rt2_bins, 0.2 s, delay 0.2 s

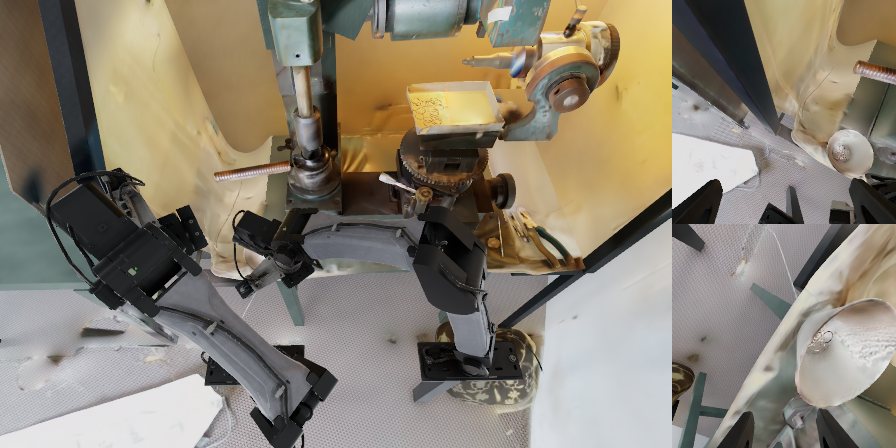R 193 161 91, 29 18 -94, 75 57 34, 45. L 138 334 322, 61 33 -72, 47 -88 0, 92. Camera -155 38 823, 53 1 -85, -1 -100 -2

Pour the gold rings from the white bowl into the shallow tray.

0 128 127 127 127 129 128 131 128 128 128 128 128 128 0
